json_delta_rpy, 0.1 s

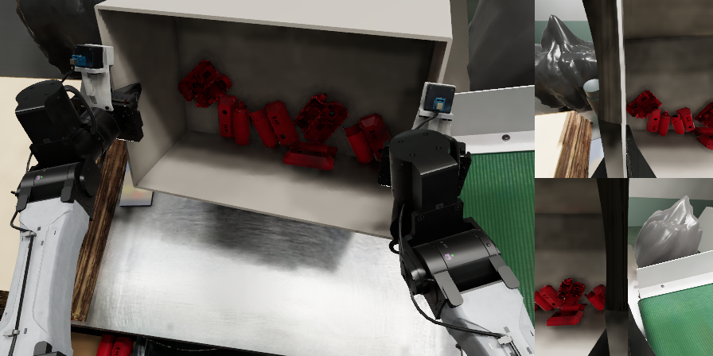R 500 -154 305, 90 -21 -39, -22 -98 4, 6. L 602 291 286, 91 -20 -36, -20 -98 2, 6. Camera 161 -5 849, 44 11 -89, 4 -99 -10

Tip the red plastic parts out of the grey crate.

{"right": {"position": {"x": 3.3, "y": -0.9, "z": -2.7}, "rotation": {"roll": -0.3, "pitch": -1.0, "yaw": 0.0}, "grip": 0.00}, "left": {"position": {"x": 4.3, "y": 0.8, "z": -4.9}, "rotation": {"roll": -0.3, "pitch": -0.9, "yaw": 0.0}, "grip": 0.00}}
